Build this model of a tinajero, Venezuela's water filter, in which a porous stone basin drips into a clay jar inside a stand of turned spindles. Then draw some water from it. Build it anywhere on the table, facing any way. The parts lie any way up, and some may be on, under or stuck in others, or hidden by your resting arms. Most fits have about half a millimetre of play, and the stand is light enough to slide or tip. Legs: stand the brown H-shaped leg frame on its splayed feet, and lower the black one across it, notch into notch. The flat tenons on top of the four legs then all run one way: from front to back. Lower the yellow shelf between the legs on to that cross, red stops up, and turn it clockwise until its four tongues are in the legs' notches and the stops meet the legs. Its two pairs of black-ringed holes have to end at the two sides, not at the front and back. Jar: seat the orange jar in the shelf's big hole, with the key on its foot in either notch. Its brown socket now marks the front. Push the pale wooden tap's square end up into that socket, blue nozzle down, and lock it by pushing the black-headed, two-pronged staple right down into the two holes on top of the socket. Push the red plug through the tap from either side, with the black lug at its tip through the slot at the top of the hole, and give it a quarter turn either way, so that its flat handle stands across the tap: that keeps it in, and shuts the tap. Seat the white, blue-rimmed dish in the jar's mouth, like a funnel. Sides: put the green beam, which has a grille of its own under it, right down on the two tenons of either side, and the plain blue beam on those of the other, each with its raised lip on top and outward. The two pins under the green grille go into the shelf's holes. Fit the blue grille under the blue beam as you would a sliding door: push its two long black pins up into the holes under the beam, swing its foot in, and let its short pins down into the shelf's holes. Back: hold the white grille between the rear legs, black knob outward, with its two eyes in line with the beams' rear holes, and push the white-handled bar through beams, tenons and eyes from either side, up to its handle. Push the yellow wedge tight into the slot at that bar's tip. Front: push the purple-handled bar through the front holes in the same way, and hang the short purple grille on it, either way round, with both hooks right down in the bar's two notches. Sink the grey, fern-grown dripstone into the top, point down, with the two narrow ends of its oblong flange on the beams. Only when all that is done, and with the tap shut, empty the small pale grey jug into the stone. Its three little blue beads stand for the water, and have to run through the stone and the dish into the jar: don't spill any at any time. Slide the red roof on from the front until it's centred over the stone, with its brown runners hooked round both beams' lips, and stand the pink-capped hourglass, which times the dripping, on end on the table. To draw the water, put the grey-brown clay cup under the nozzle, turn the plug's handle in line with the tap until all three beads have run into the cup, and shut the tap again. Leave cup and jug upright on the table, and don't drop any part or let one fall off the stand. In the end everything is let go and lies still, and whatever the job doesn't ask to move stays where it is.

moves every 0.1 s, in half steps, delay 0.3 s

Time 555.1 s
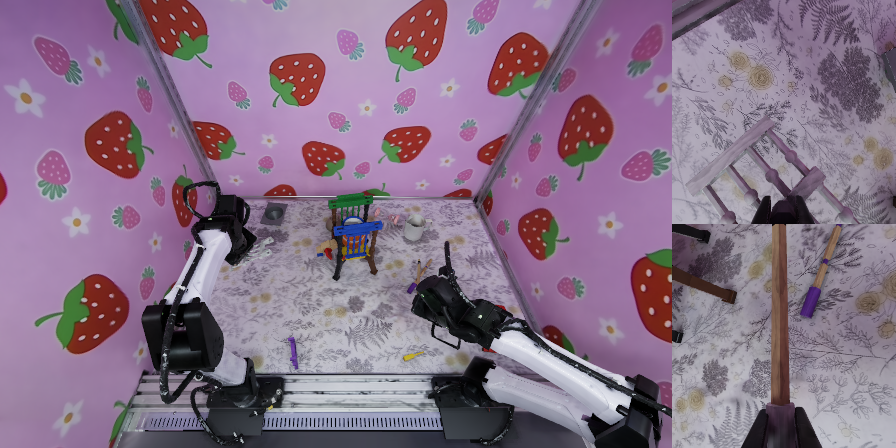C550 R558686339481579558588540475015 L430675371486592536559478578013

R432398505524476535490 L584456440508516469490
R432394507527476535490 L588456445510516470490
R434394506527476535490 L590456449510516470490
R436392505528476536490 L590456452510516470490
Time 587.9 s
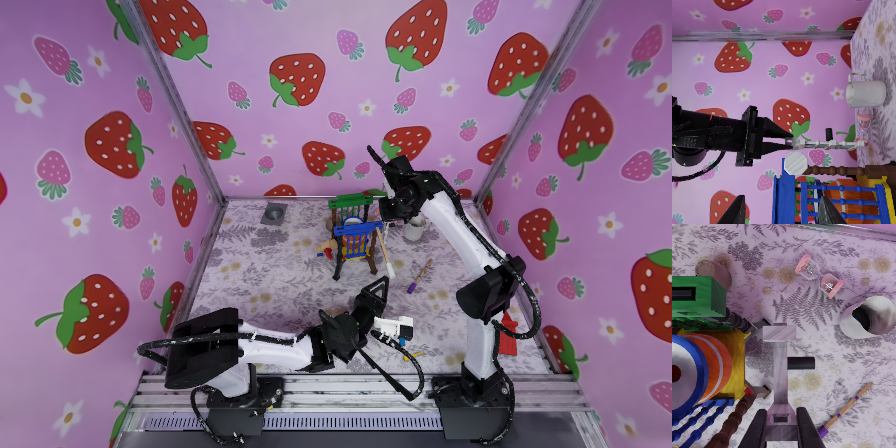C550 R542657397491587548599501517018 L533657339557495582500600506043

L499514502
L497510500
L497504500
hold
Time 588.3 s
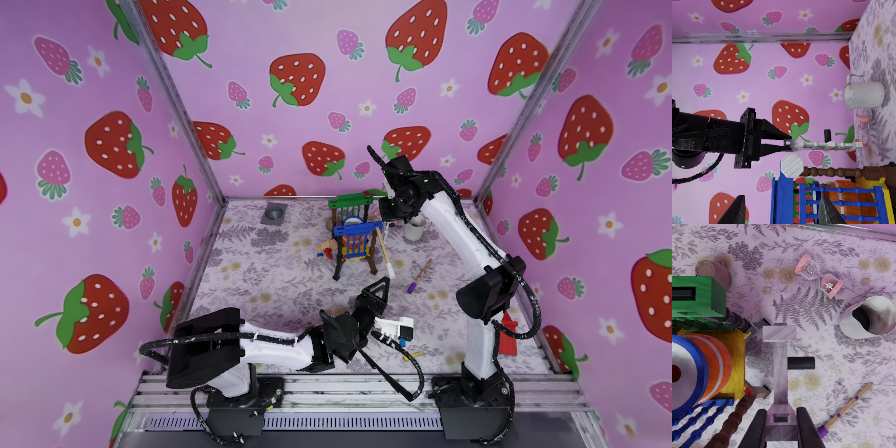C550 R542657397491587548599501517018 L533658339558496582499600506043

hold
hold
hold
hold
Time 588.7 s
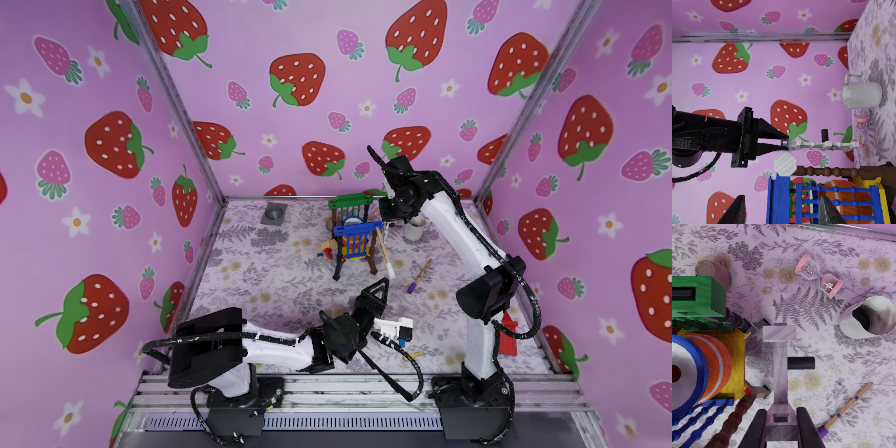C550 R542657397491587548599501517018 L533658339558495582501600505043

R491500498 L504500508
R481500496 L508498516
R472500494 L513494522
R469500495 L519486521
R472500494 L525480521
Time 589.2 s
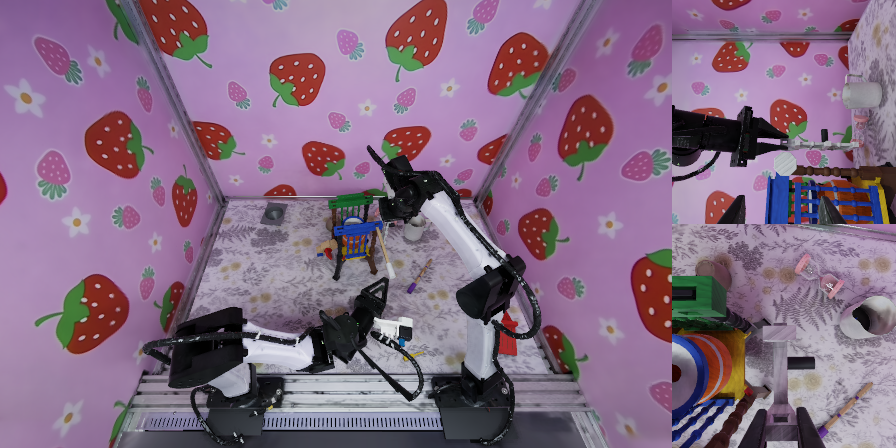C550 R542657397491587548599500517018 L533659340557496582500600505043

R476500495 L527480520
R485502497 L523486512
R495502496 L522488511
L520488510
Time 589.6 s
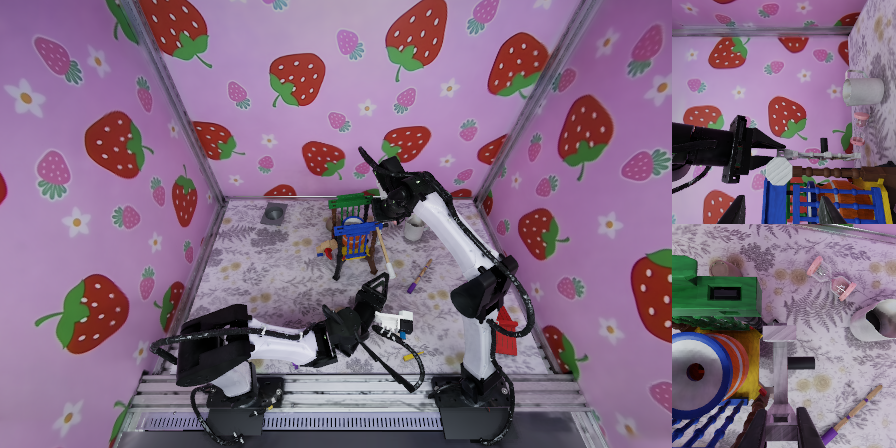C550 R536657396490587549598501519018 L534659344556496583501600505043

R503502500 L521486513
L522486514
L522488514
L522488514
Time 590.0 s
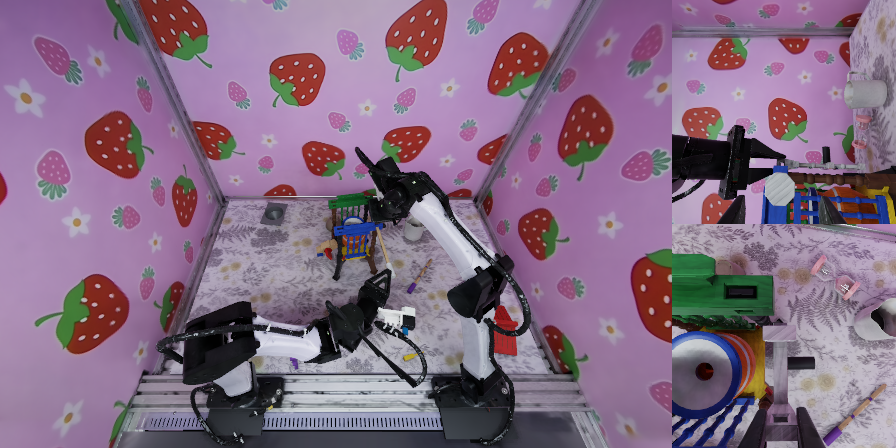C550 R535657395491587548598500518018 L536659346556496583501600505043

L518490509
L515488503
L512488501
L512488501
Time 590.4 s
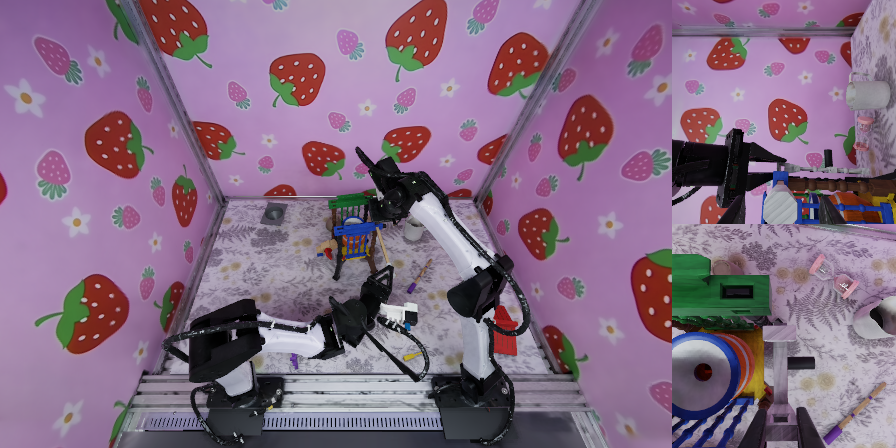C550 R535657395491587548599500517018 L537659348556496583501600505043

L512488501
L512488501
L510490500
L506496499
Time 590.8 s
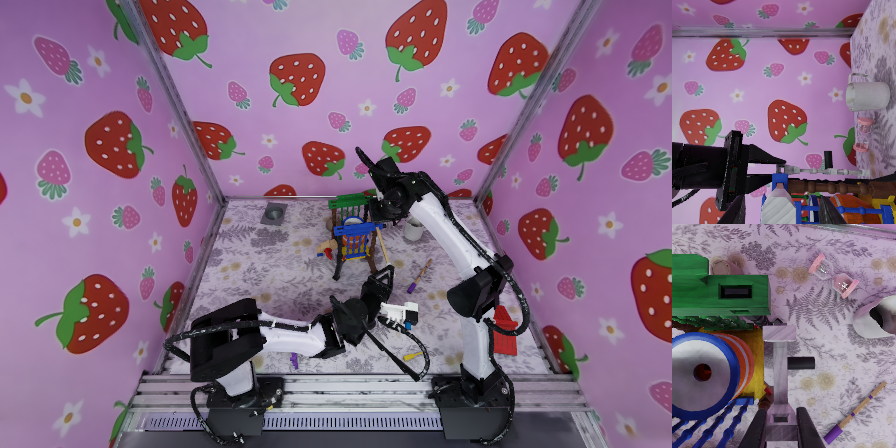C550 R535657395491587548599500517018 L538658348557496582500600505043

hold
hold
hold
hold
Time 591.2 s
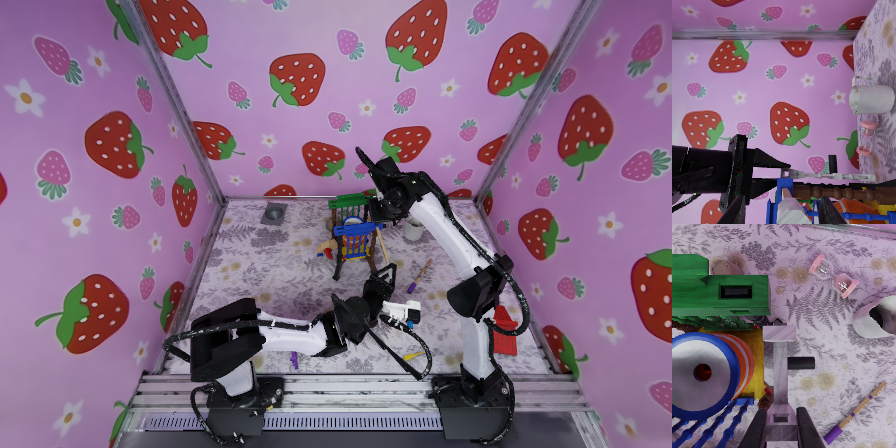C550 R535657395491587548599500517018 L539657349557496582501600505043

hold
R496500499 L500498500503500500460
R491500498 L500498500503500500460
R487500498 L500498500503500500478
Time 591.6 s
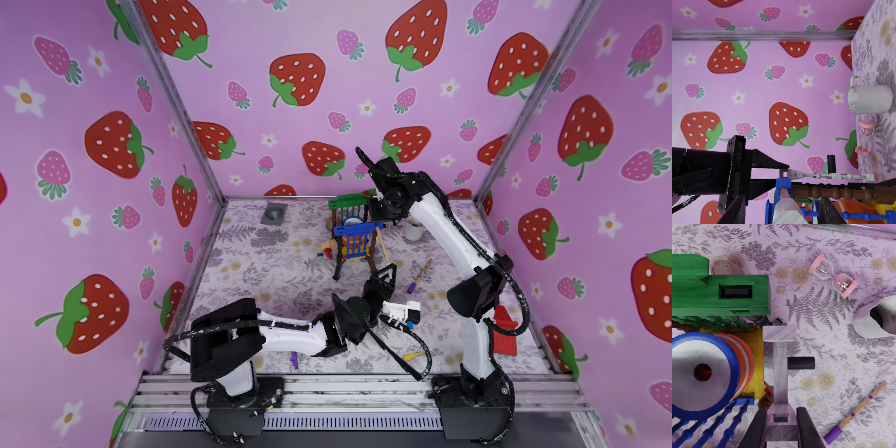C550 R535657395491587548599500517018 L539657349557496582500600505043

R487500498500500500490 L500498500501500498486
R488502496501500498490 L498498499501500498486
R490502497 L498498499501500498486
R490502497
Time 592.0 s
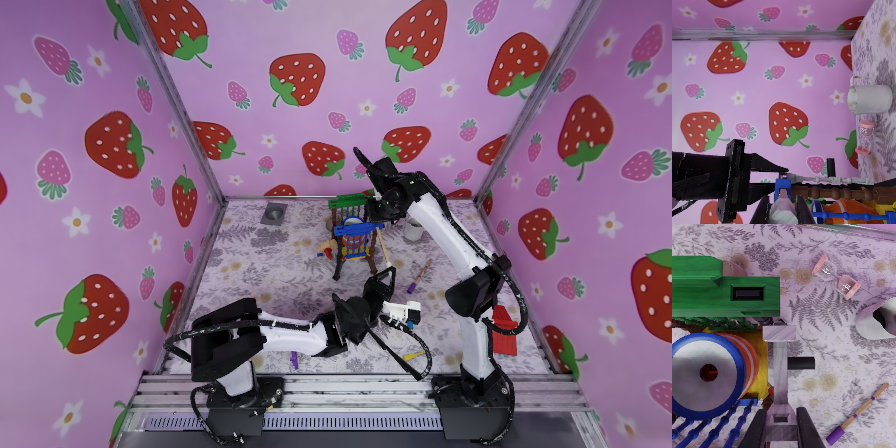C550 R533657395491587548598501518018 L539658349557496582500600505015

R488502496
R488502496
R489502494
R491502496
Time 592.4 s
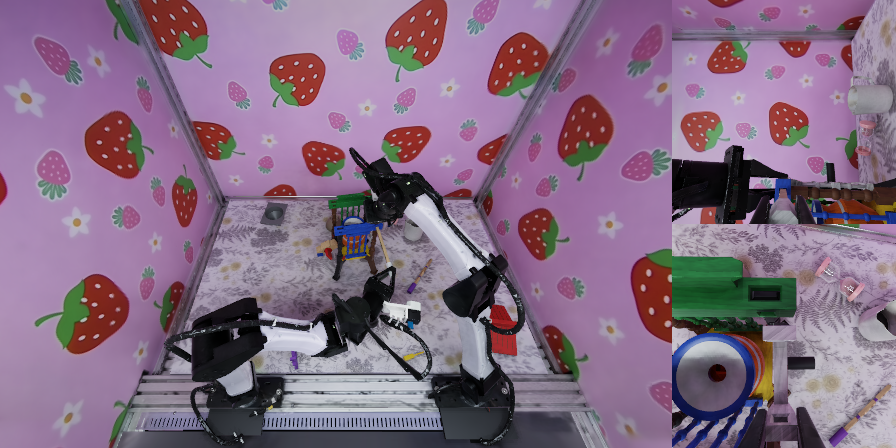C550 R531657395491587549598500518018 L539658349557496582500600505015

R492502497
R494504498
R494504498
R497504498
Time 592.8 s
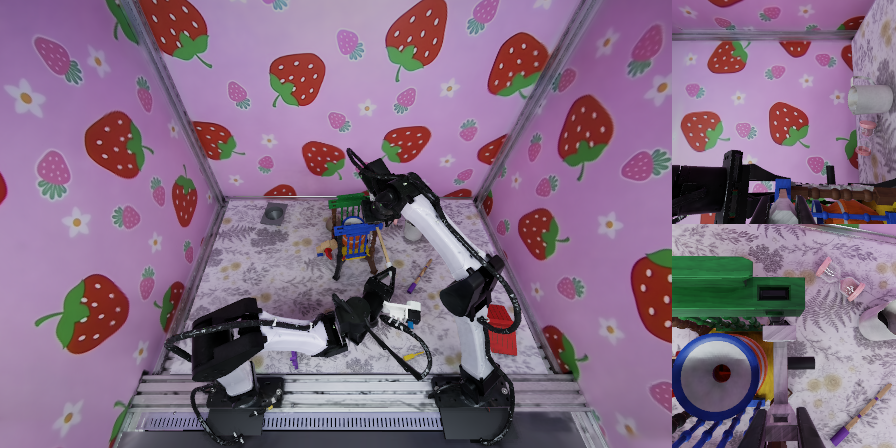C550 R530657395493587549599499517018 L539658349557496582500600505015

R497504498
R497504498
R497504498
R498504499
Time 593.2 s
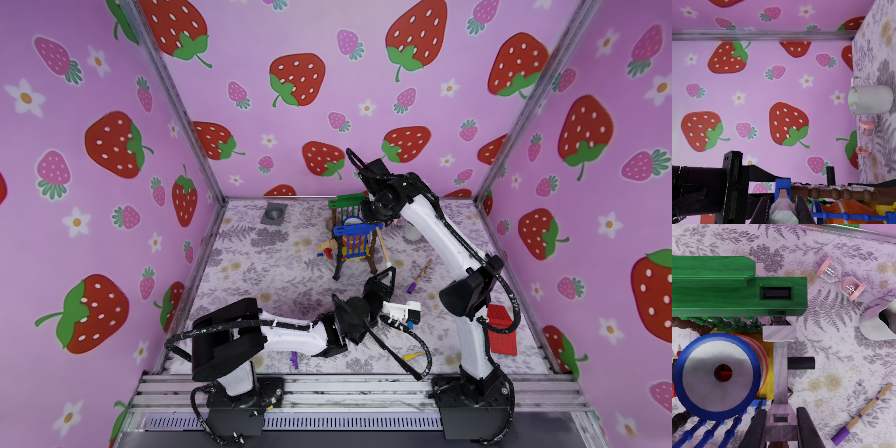C550 R530657395493587549599499517018 L539658349557496582501600505015

hold
hold
hold
hold
hold
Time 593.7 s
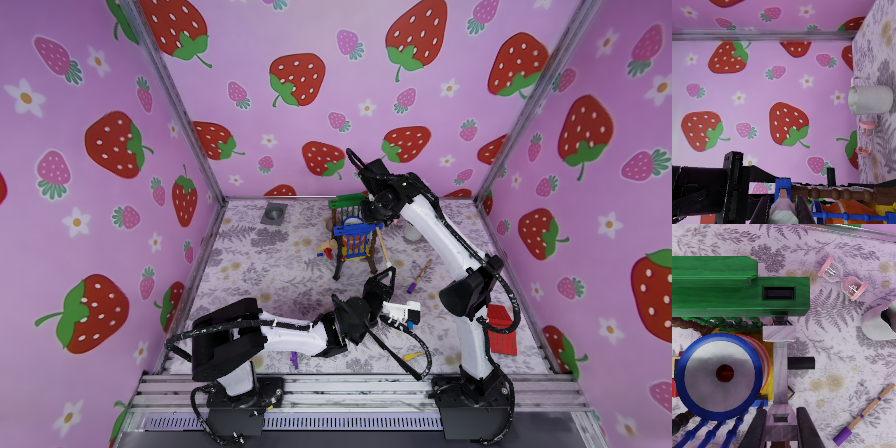C550 R530657395492587549599499517018 L539658348557495582501600505015

R501504498498500503490
R501504498
R503504500
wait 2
R500504497
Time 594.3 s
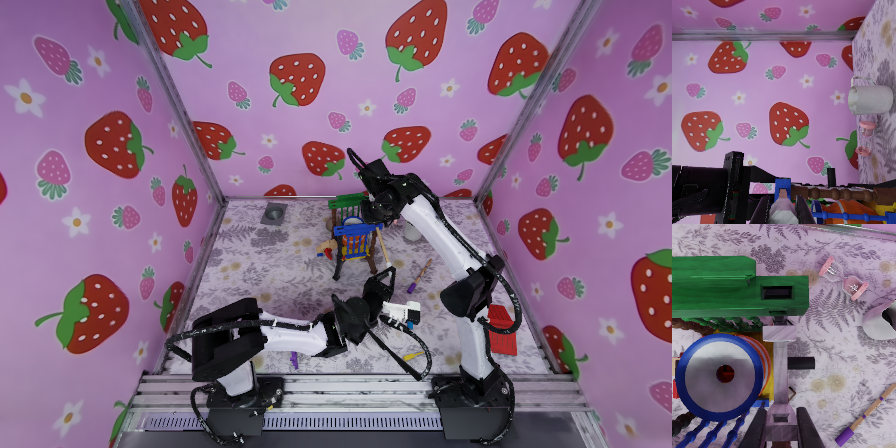C550 R530657395491586550599500516018 L539658348557495582501600505015

hold
hold
hold
hold
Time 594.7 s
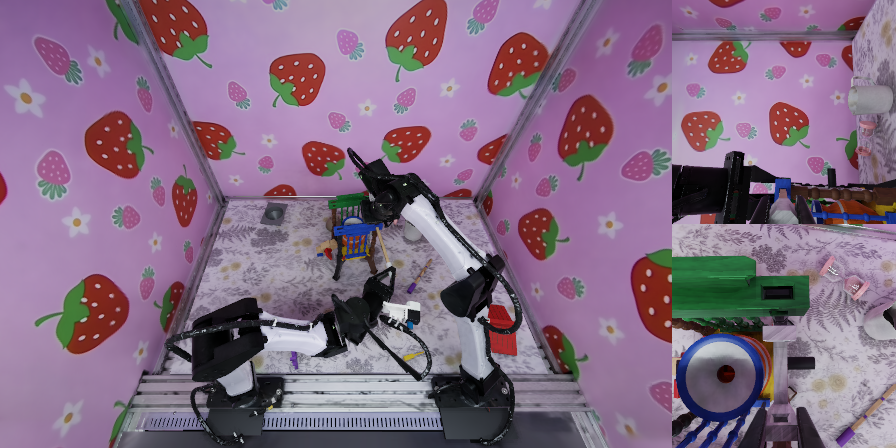C550 R529657395491587549599501516018 L539658348557495582501600505015

L499496502
L498494506497500500490
L498492506
L497492508494500501490
L498490509494500501490
L498488509492500501490
L499486512493500500490
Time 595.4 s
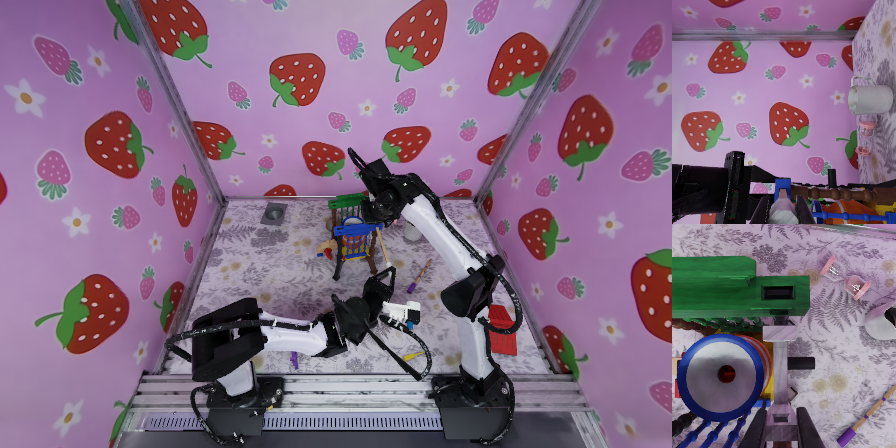C550 R529657395490587549599502516018 L539658349557496582500600505015

L499486512491500498490
L500488510493500500490
L500490507494500498490
L501490506
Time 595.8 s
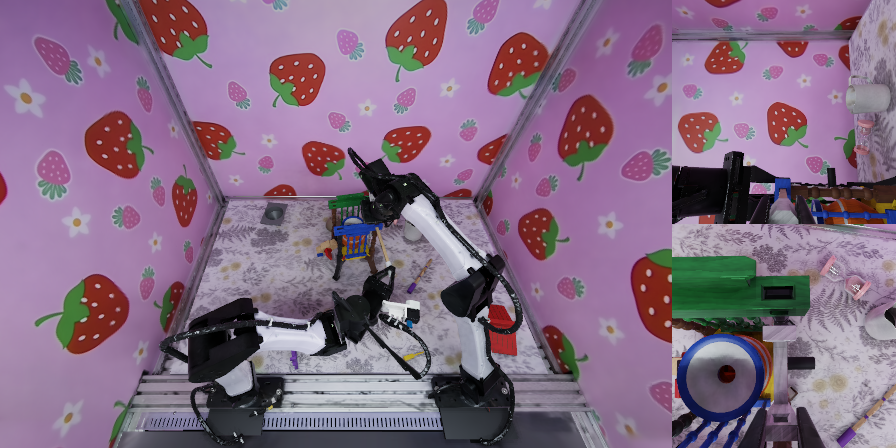C550 R529657395490587549599502516018 L539657349558498582499600503015

L501490506
L501490506
L499492504
L499494502
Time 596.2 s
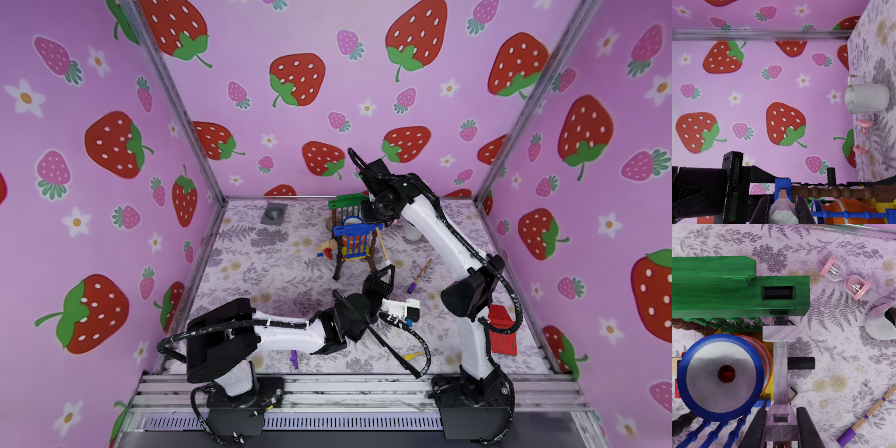C550 R529657395490587549599502516018 L539657350557499582499600502015

L500496500
hold
hold
hold
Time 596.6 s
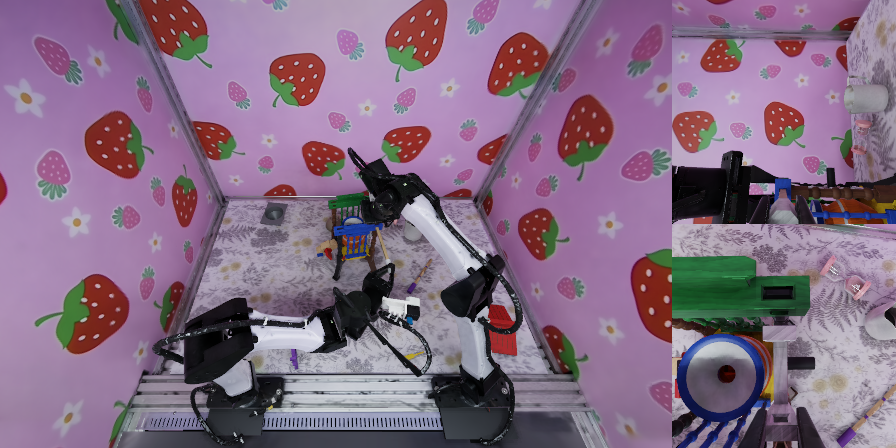C550 R529657395490587549599502516018 L538656350558500582500600500015

L499500504
L500502507
L500502510
L502502511
L501502513500498500490
L501502513
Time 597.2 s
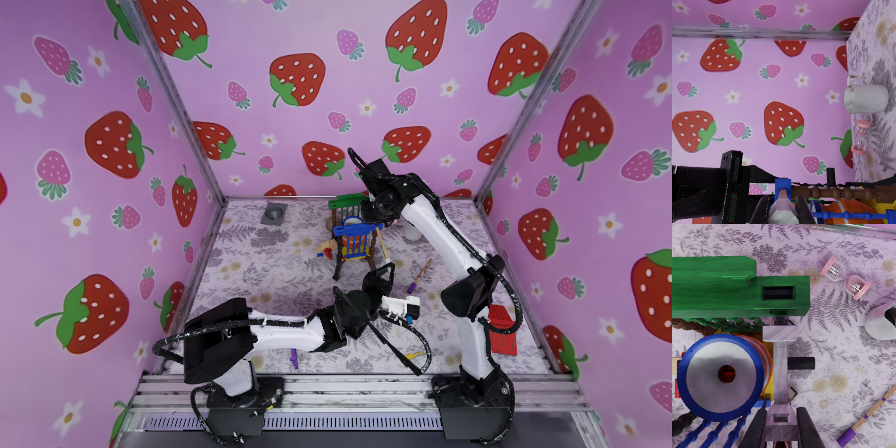C550 R529657395490587549599501517018 L538656351558500582500600500015

L502502514
L501502516
L502504511
L503504510
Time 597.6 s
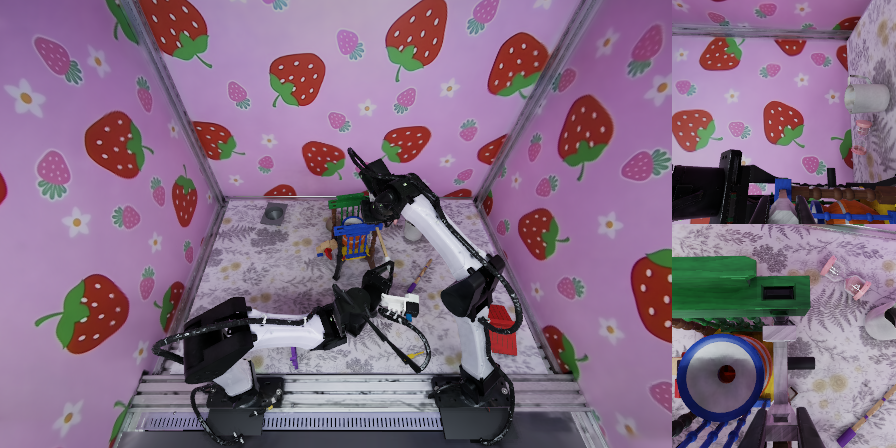C550 R529657395490587549599501517018 L538656352558500582501600500015

L502504507
L502504507
L504504505
L504504505
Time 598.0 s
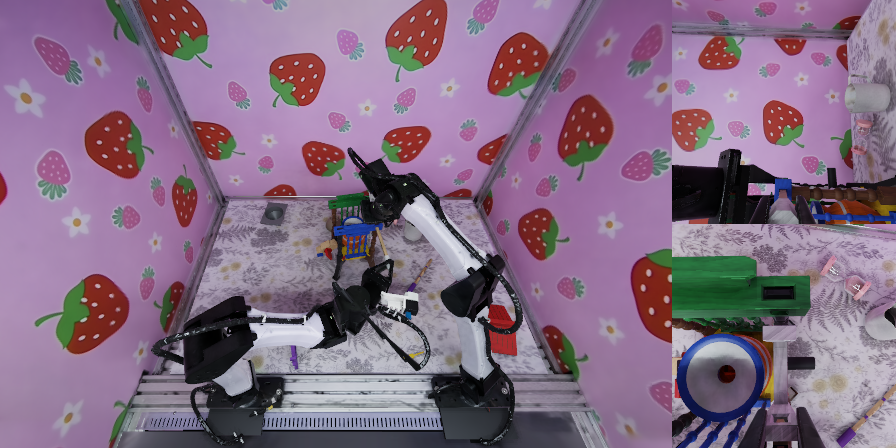C550 R529657395490587549599501517018 L538656353558500582501600499015

L504504505
L502504504
hold
hold
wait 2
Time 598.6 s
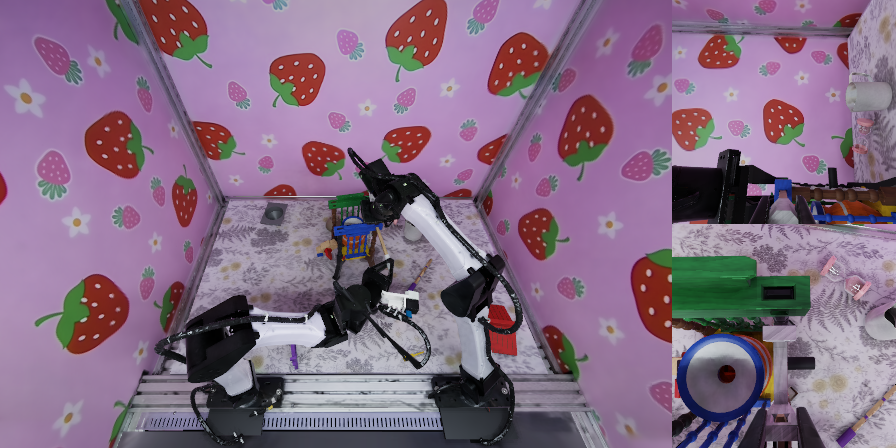C550 R529657395490587549599501517018 L538656354557500582500600500015

hold
L498500506
L497500515
L495500521
L496500522
L495498524
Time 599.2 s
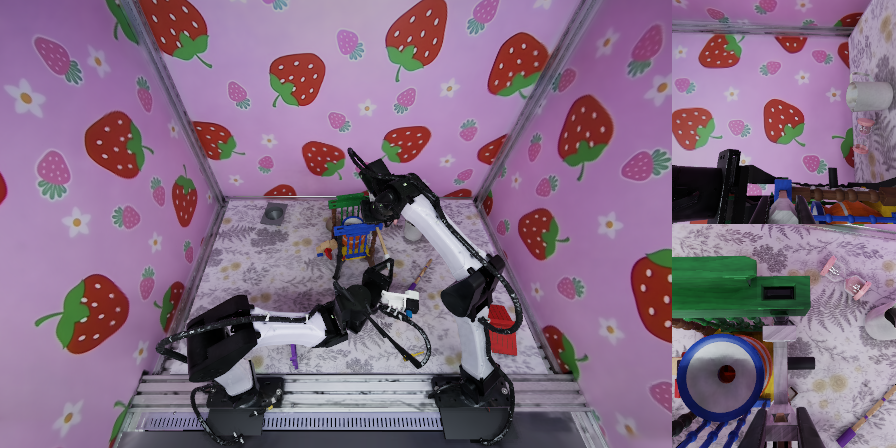C550 R529657395490587549599501517018 L538656354557500582500600500015

L495498526
L494498528
L497498525
L496498519
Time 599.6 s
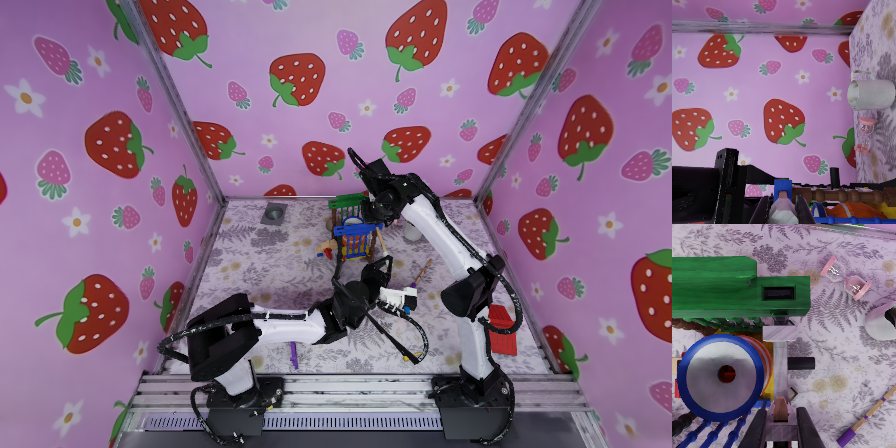C550 R529657395490587549599501517018 L537656357557500582500600501015

L496498522
L495498526
L497498525
L497498518
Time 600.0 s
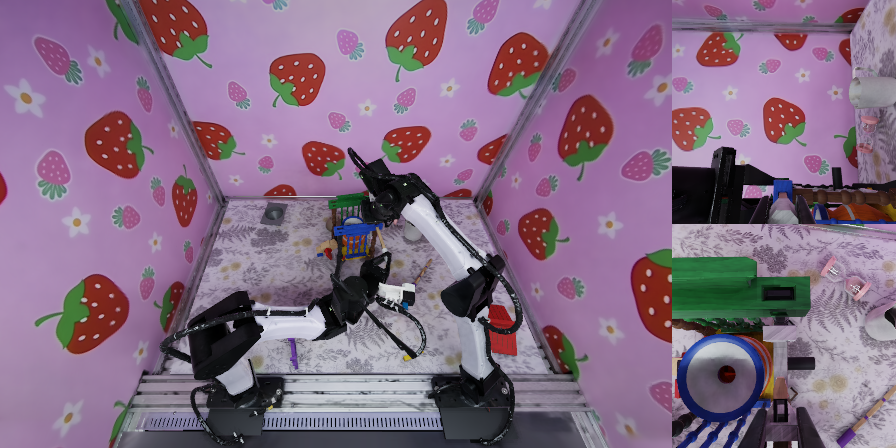C550 R529657395490587549599502517018 L537656359557500582500600501015

L497498510
L497498508
L498498506
L498498506
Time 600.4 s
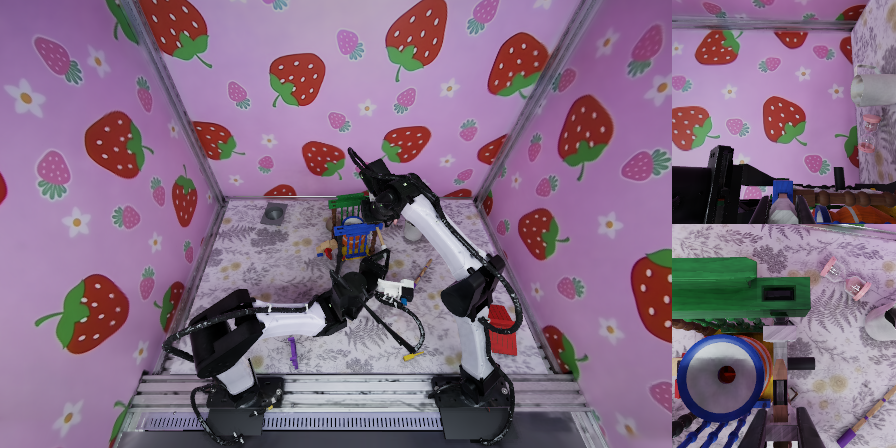C550 R529657395490586549599502517018 L537656362557500582500600501015

L499500504
hold
hold
hold
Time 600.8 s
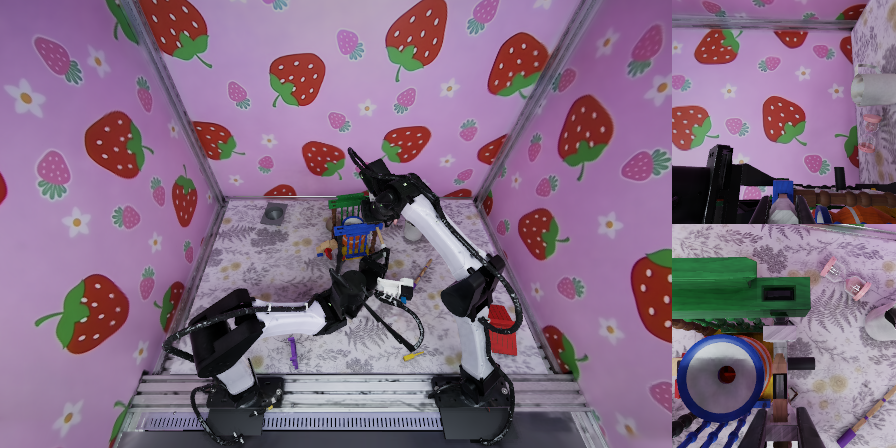C550 R529657395490586549599502517018 L536656363557500582500600500015

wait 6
L498500503
L498500509
L498500513
L495500516
L496500519
L496500519
L496500519
L496500519
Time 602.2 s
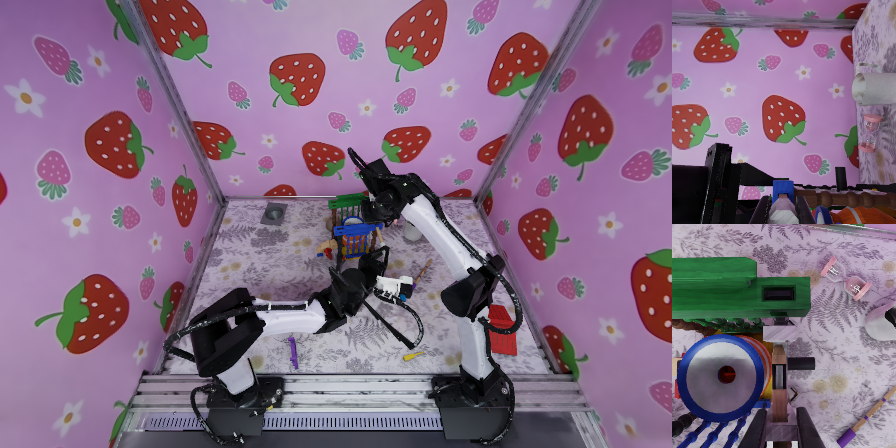C550 R529657395490587549599502517018 L536656364557500582501600500015

L497500515
L497500510
L497502508
L497502508
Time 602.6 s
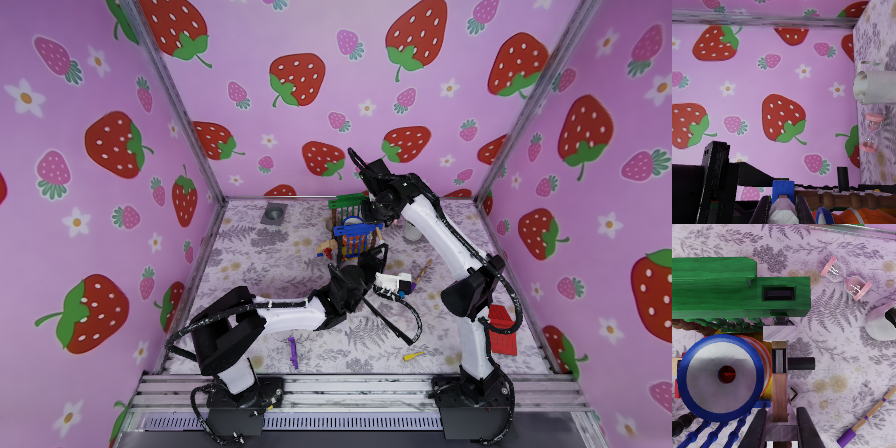C550 R529657395490587549599502517018 L536656366557500582501600500015

L498500506
L499500504
hold
hold
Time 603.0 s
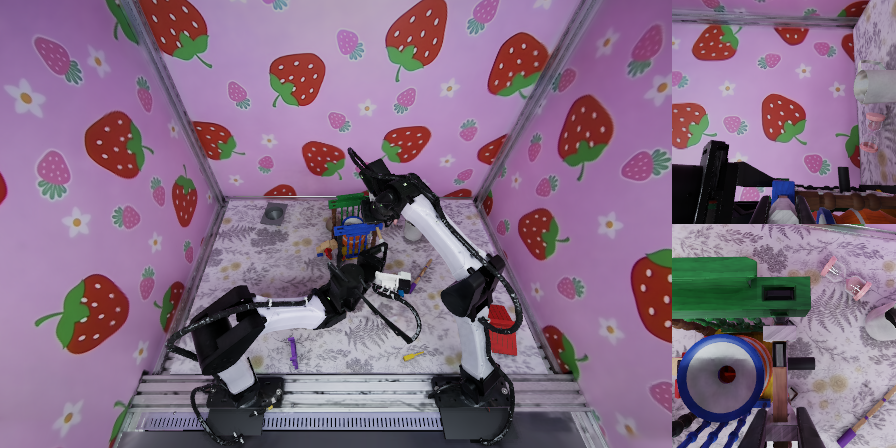C550 R529657395490587549599502517018 L536656367557500582501600500015

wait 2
L498500503
L498500506
L498500509
L498500509
L500500507
L498500509
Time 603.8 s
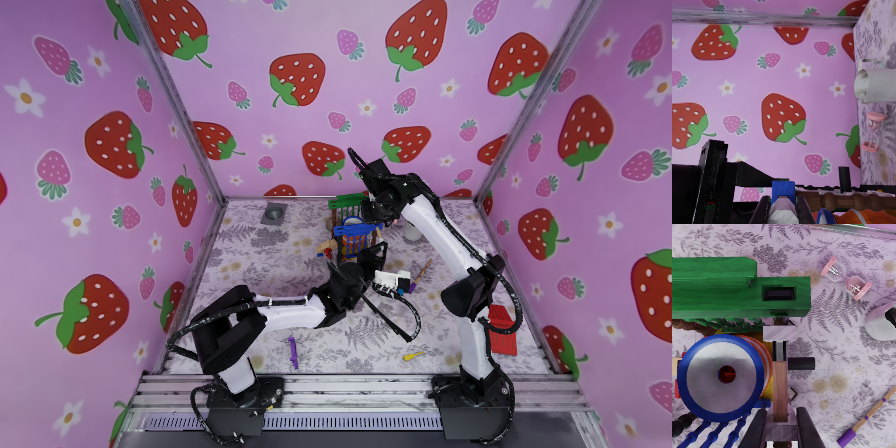C550 R529657395490587549599502517018 L536656368557500582500600500015

L498500509
L497500510502502501490
L497500510
L499500512
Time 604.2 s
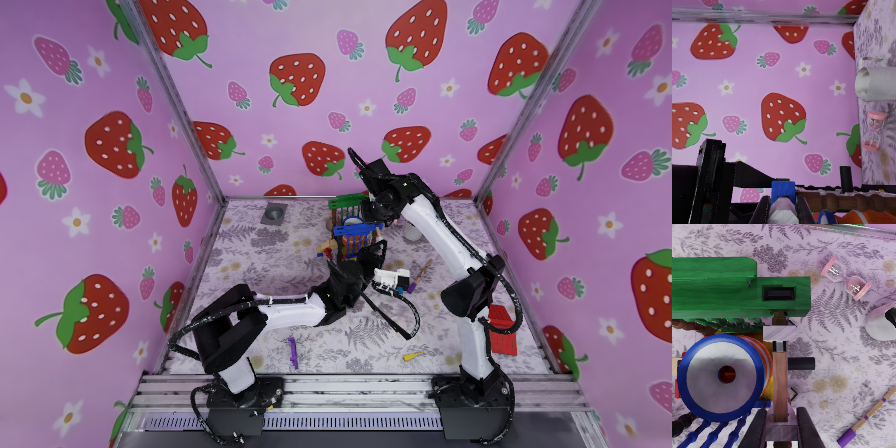C550 R529657395490587549599502517018 L535656369557500582500600500015

L500500507
L501500506
hold
hold
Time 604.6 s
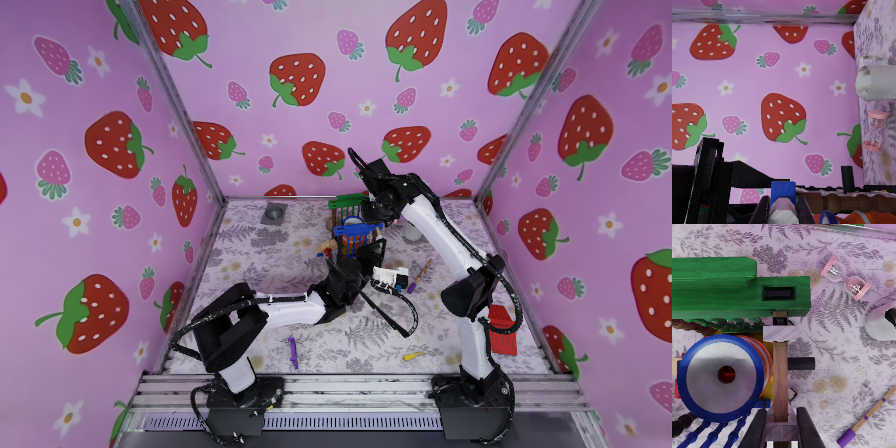C550 R529657395490586549599502517018 L535656371558500582500600500015

hold
L499500504
L500500507
L497500510
L498500513
L497500515
L498500516
L497500515
L498500513
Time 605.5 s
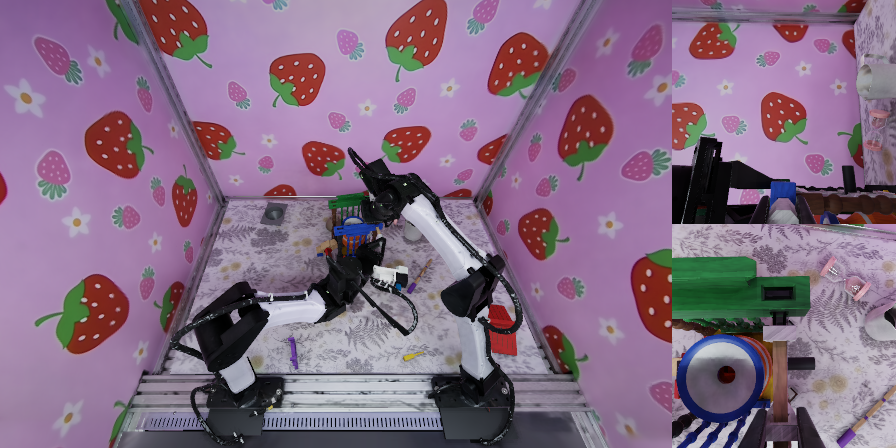C550 R529657395490586549599501517018 L535656372558500582500600500015

L498500513
L498500513
L497500510
L499500504
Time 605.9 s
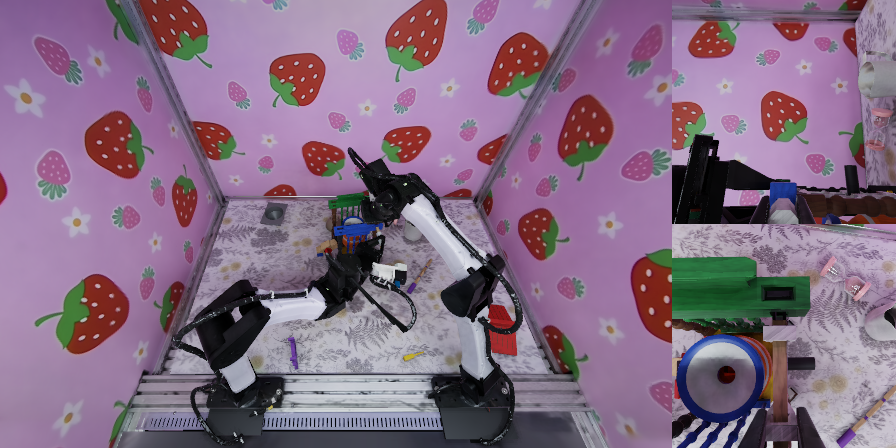C550 R529657395490586549599501517018 L535656374558500582500600500015

hold
hold
hold
hold
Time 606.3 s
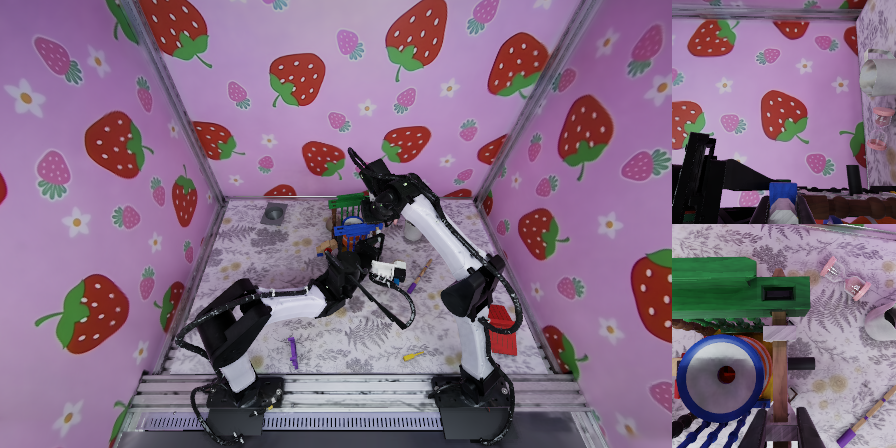C550 R529657395490586549599501517018 L534656375558500582500600500015

L500500503
R500500497 L498500506
R501500496501500498490 L498500509
R501500496 L497500510
R499500494 L498500513
R499500494 L497500510
R501500496 L499500512
R499500494 L498500513
R501500496 L497500510
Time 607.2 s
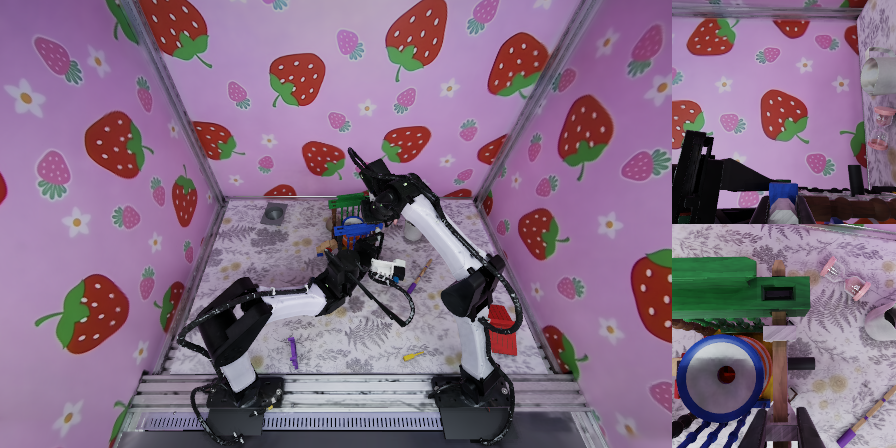C550 R529657395490586549599501517018 L534656377558500582500600500015

R501500496 L498500509
R499500494 L500500507
R499500494 L498500506
R501500496 L498500506
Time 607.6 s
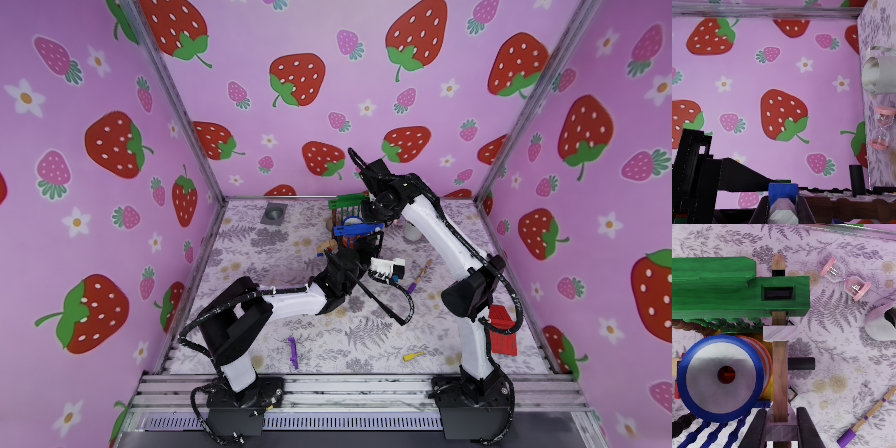C550 R529657395490586549599502516018 L534656377558500582500600500015

R501500496 L499500504
R501500496 L499500504
R501500496
R501500496
R499500494
R501500496
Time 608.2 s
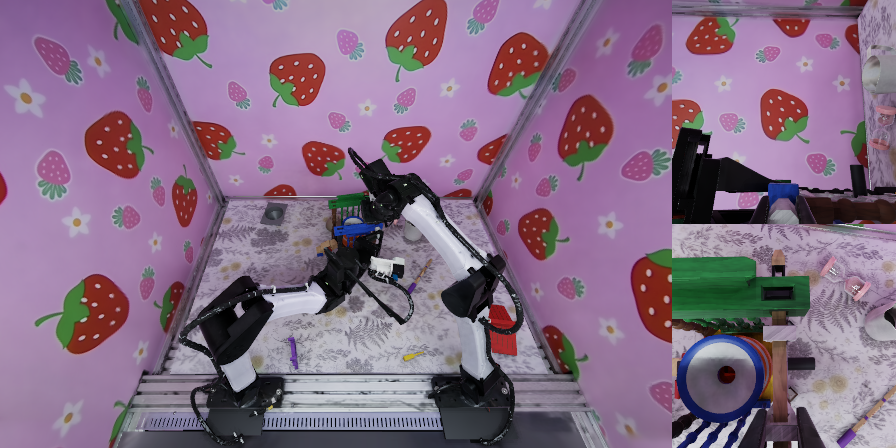C550 R529657395490586550599502516018 L534656378558500582500600500015

R501500496
R501500496
R500500493
R500500493501500496490
R502500491
R501500488
R501500488
R501500488
